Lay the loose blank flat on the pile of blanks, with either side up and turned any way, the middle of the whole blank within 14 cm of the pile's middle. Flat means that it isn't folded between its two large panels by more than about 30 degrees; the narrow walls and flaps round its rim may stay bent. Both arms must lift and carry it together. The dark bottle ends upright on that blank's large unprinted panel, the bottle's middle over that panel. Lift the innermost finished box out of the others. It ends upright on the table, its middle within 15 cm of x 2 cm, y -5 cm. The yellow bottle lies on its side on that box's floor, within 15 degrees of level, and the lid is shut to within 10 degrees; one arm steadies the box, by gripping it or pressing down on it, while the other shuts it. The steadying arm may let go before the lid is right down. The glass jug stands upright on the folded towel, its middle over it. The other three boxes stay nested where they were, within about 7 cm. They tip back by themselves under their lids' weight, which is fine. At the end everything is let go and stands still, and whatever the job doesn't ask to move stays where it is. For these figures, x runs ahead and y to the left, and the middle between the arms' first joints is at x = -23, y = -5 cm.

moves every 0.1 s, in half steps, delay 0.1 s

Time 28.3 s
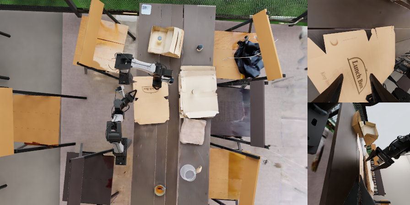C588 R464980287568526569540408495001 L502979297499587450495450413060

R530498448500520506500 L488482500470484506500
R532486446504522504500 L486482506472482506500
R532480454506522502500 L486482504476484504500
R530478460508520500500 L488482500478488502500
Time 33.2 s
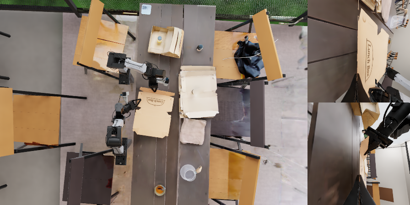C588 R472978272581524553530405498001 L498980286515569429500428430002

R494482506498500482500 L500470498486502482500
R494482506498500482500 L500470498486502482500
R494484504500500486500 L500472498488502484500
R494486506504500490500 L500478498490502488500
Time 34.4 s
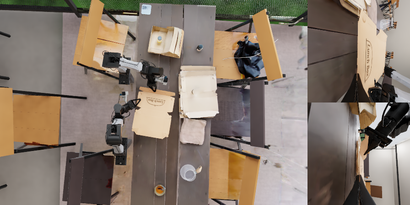C588 R471975272584516551518402502001 L498974286523561424491424436002

R496498506
R496498504
R496498504
R496498504
R498498504
R498498504
R498498504
R498498504
R498498504
R498498504
R498498504
R498498504
R498498504
R498498504
R498498504
R498498504
R526498520 L528498518
R552496536500496500500 L554498534500498500500
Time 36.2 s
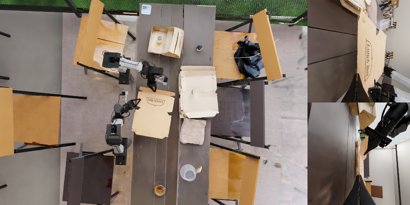C588 R471975272584516551518402501001 L498974286522561424492423436002

R590496556502494498500 L590496556500496498500
R610498570502494498500 L610496570
R618498576500492496500 L618496578500496496500
R620498578500490496500 L618496580500496498500
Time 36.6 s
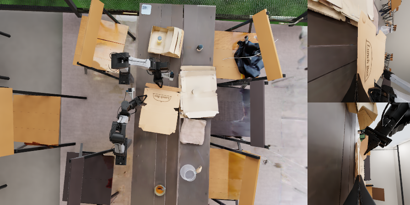C588 R486975281583517553520402501001 L513974295525561425494423436002

R618500576498490496500 L616498580500496498500
R616502576498490496500 L614500580500496500500
R614504576496490496500 L614502580500496500500
R614506576496490496500 L612504580500496502500
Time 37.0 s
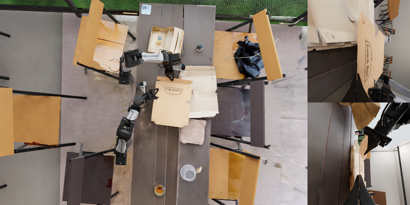C588 R507974293581516556520402500001 L533973308528560425495423436002

R614508576496488496500 L612506580500494502500
R614510576496488498500 L612508580500494502500
R612512576494488498500 L612510578498494502500
R612514576494488498500 L612512578498494504500
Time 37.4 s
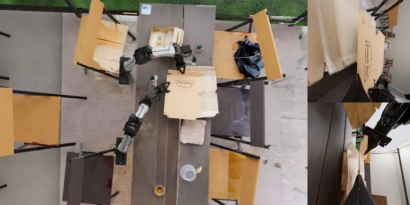C588 R528973305579515559519402500001 L553972321532561427497424435002

R606518572494490498500 L604516576498494504500
R598524568494490500500 L596522572500494506500
R564542550500490500500 L564538552506496508500
R536560532506492502500 L536552534510496508500
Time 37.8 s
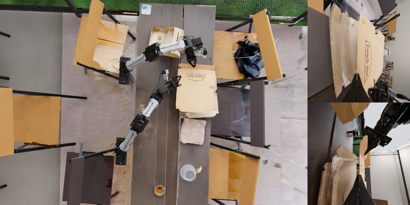C588 R549973317578513562518402498001 L574971334535560429497424435002

R508574516510494502500 L510566516516498510500
R500578510514494502500 L502568508518498508500
R498564502510496500500 L502554502512500506500
R500550498 L502542502508500504500
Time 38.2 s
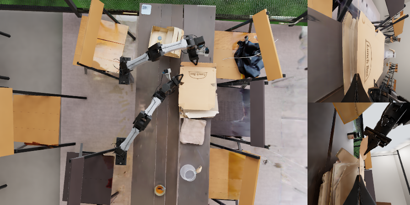C588 R550979319576510565519402494001 L575977337534566434501429429002

R504530496 L506520498
R504528494 L506516498
R504526494 L506516498
R504526494 L506516498
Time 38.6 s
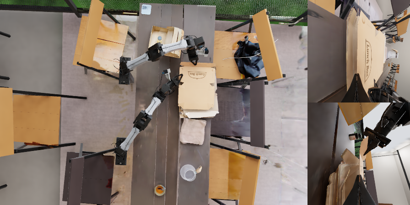C588 R549981320575509565519402492001 L574979337533568435502430428002

R504524494 L506516498
R504522494 L506514498
R504520496 L506512500
R502514496 L504508500
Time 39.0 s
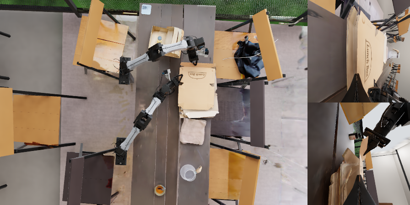C588 R550982319575507565518402491001 L575980337533569435502431427002

R502510498 L504502502
R500506498 L502498502
R502506498 L502496502
R500506498 L502498502
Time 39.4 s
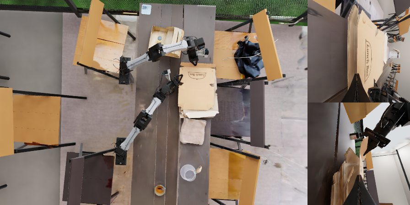C588 R550983319575508565518402491001 L575981336533569435501431427002

R500506498 L502498502
R500506498 L502496502
R500506498
R500504498
R500504498
R500506498
R500504498
R500504498
R500504498
R500504498
R500504498
R500504498498500502528 L502498498500500498540
R500504498498500502528 L502498498500500498540
R502504496498502502518 L496500498498498504531
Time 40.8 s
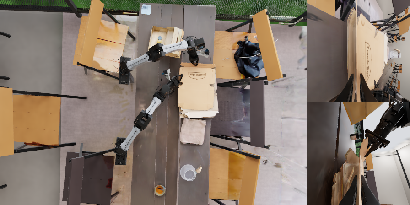C588 R549983320574508567518402491019 L577981337535568436498432426027

R506506492 L482502494496498512507
R508506492498506502500 L478504492494498514500
R506506492498506502500 L480504494496498514500
R506506494 L484502496496498510500
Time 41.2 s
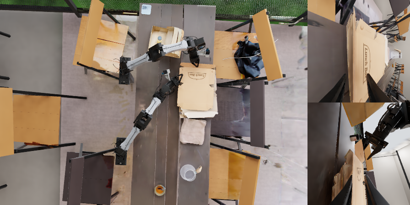C588 R549983320574507567518402491028 L577981337536568436497433426046

R506506494 L490500496496498508500
R484504474 L484482516
R462502456 L478462534
R452482418498506508518 L476424556510494496540
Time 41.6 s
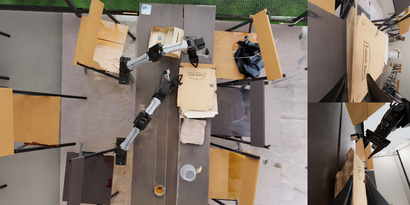C588 R546987316575512566520402495028 L574980337532569435501431427046

R456442398504510508518 L478396578522488490540
R484414376506518514510 L482406580538482488530
R510384370512524516500 L496408576552476480511
R532372362516530518500 L504432570562472476506
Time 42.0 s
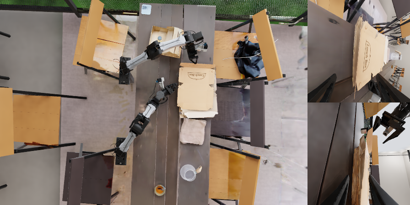C588 R537986300575525562530405502046 L571972347537574444506438422092

R540388350512532522500 L514462576566468476500
R536424344506532528500 L526484584568466474500
R526458342500530534500 L536492586570466472500
R520478342496530536500 L538500586572466470500
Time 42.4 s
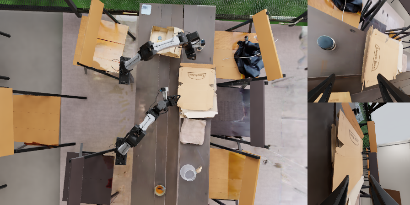C588 R542968273581533548541409493046 L568971357546585475515465408094

R516484342496528538500 L540498588572464468500
R512482344496526538500 L540500580564468466500
R510482344496526538500 L542498574558472466500
R506482346496524540500 L540478558542480470500
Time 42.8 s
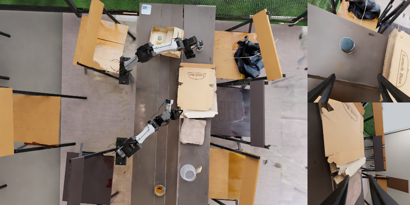C588 R546964249582547533553416489046 L569979364551586502524488404094

R504488346496524540500 L538456542530486472500
R502490348496522542500 L534444530520490476500
R502482352496522540500 L524452518514494480500
R506470356498522538500 L518458512510496484500
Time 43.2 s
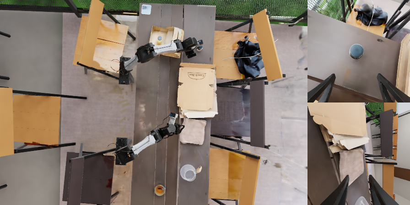C588 R547963222575564518566427483046 L572981369556582514528497404094

R504462356500522536500 L516460508508496486500
R502464356498520538500 L512464506508498488500
R498468354496518538500 L508472504506498492500
R498478356496518540500 L504484502
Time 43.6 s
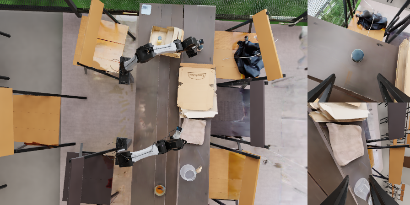C588 R550957195565576504574439472046 L573977370560578518530499405094

R498496356496518544500
R496520356496518548500 L498506500
R492528354496518548500 L498506500
R490530356496516546500 L498506500
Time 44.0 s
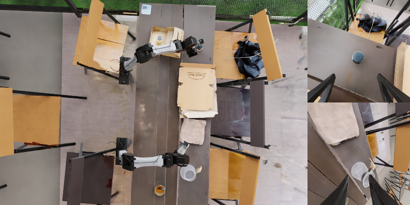C588 R553952169551586493578450461046 L574975370561577519530500405094

R492528358496516544500 L498506500
R492528382498514540500 L498506500
R490526404498510536500 L498506498
R482524448500504528500 L498506500
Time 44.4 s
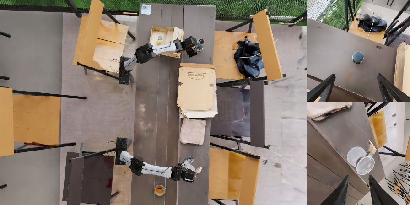C588 R555954145534593485580463452046 L574975370561577519530500405094

R482518478500500518500 L498506500
R482514498502496512500 L500506498
R492510500502496508500 L500504498
R496508500502498506500 L500504500
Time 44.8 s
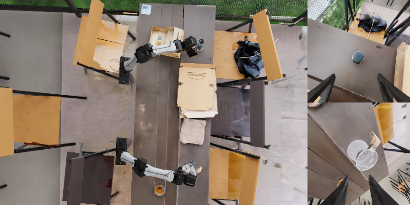C588 R553956141526595484581469451046 L574975370561577519530500405094

R500508498 L500504500
R504506498
R504506498
R502506500
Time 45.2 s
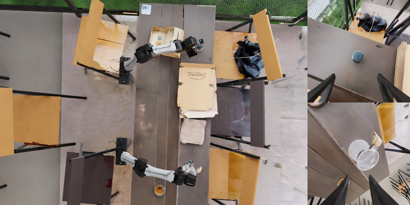C588 R552956141524596485582471451046 L574975370560577519530500405094

hold
hold
hold
R506520498 L520522506500500500482
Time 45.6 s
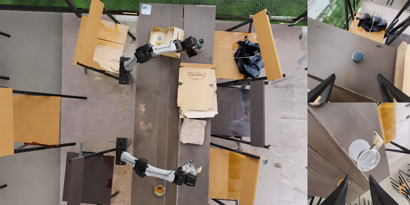C588 R552957141524596485583472451046 L574975370560577519530500405094

R512542494 L536542510500500498483
R516562492 L552562514500500500490
R518574492 L558572516
R518556492 L546546512
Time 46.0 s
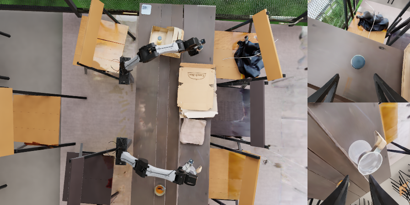C588 R553962140523596485583473452046 L578982372559578519530500405078

R518544490 L542530510
R518536490500500494500 L540524508500500494500
R512534490 L542520508502500492500
R510534492 L532526506
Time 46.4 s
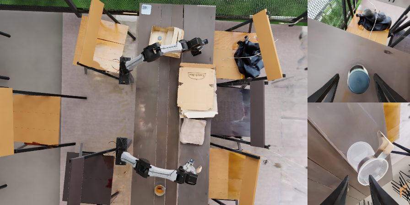C588 R555968140523596485583472452046 L584989374559578519530500405078

R508526496 L516520500
R504518498 L514506500
R500514500502500498460 L512496498500500496460
R498512500502500500460 L512496500500500496460
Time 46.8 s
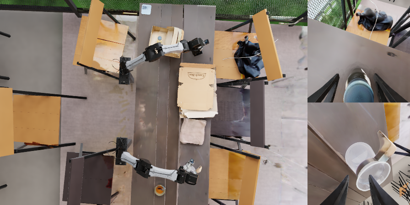C588 R556971139524596484583471452036 L586992374559579519530500405068

R498508500502500500475 L510498498500500496470
R498506500502500500495 L506502498500500498488
R496506502502500500495 L506502498500500498489
R496506502502500502495 L506500498500500498489
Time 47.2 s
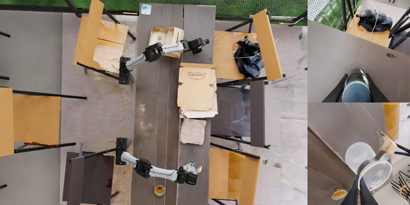C588 R557971138525596484583470452006 L587991374560578519530500405040

R494506504 L506500498
R494504504
R494488504 L500484500
R494472504 L498468502
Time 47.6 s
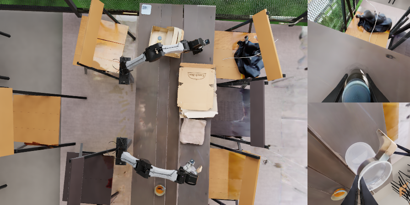C588 R557971138526595484582470452006 L587991374560578519530500405040

R496444504 L498440502
R498418502 L498416500
R504426500 L496424500
R508440498496500492496 L492440500
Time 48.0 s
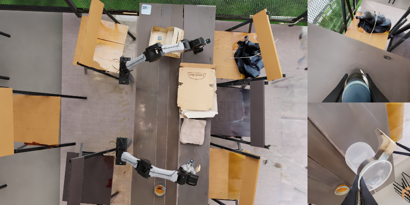C588 R555967139520597487584475451005 L588987374560578519530500405040

R506460498496500492496 L490454498
R508468496496500492496 L492452500
R514466494496500488496 L496448500
R518466494496500486496 L500448502502500492490
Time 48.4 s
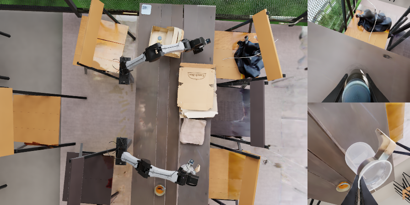C588 R554965140519597487584477451005 L587987374558580518530500405040

R518466494496500486496 L502456502502500492490
R518466494496500488496 L502474502
R516468494496500488496
R512474496496500490496 L500514500
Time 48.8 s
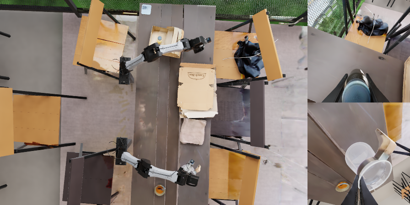C588 R555964139521597486584475452005 L588979374561577519530500405040

R502490498 L500516500
R498492498 L500516500
R496492498 L500514500
R496494500 L500514500
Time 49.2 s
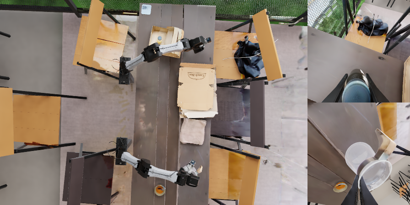C588 R557962139524596486583472452005 L588979374561577519530500405040

R496496500 L500514500
L500514500
L500514500
R498504500 L498514500
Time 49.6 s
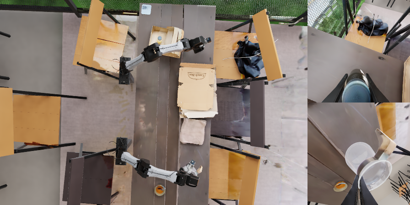C588 R556961139525596486583471452005 L588979374561577519530500405040

L500514500
L498514500
L498514500
L498510500
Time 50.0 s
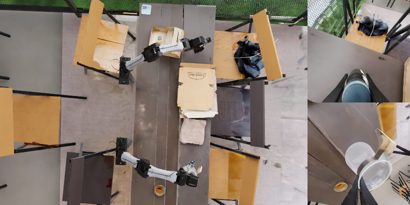C588 R556962139524596486583472452005 L588979374561577519531500405040

L498506500
L498504500
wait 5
R502492526500494500496 L498476482500504500490
R502486552500490500496 L496454462500508500490
R504474594500480500496 L492420430500514500490
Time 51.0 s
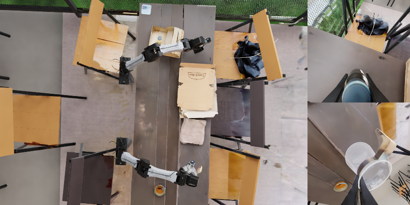C588 R556961139524596485583471453005 L587981374560578519530500405040

R502468632502472502496 L490382398502520500490
R500468654502468502496 L488368364502528496490
R498470658502468504496 L488364348502532490490
R498478652502472502496 L486392340502532490490
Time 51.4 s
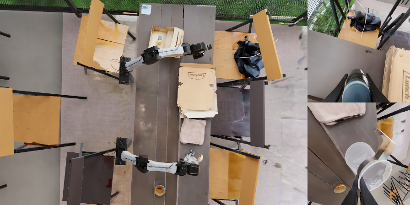C588 R558957160527596488590471467005 L587974358559580512520499402040

R500484648502474502496 L478432338502532494490
R500508646502474504496 L474464338502532500490
R500524646502474506496 L474472340502532500490
R504546640502474508496 L478462344502532496490
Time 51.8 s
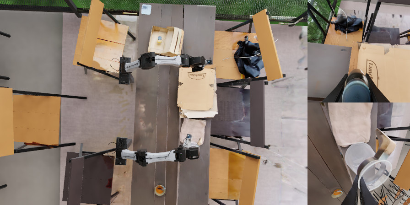C588 R558951186532595495593468485005 L585968330561579500502499400040

R508564634500476510496 L480450346502532492490
R508578602498484512496 L482460350500530490490
R508582572498490510496 L484478354500530490490
R510586536500498508496 L488508366500526490490
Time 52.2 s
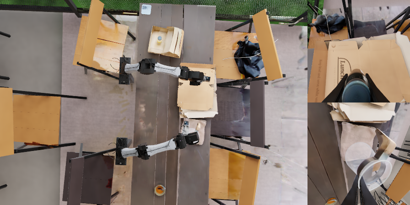C588 R557955207531595500595469500005 L582969303559580489483499401040

R512590512500502506496 L492538376500524490490
R512574502500504506496 L498558406500518492490
R512542502 L504572430500514496490
R518516504 L508568464502508496490
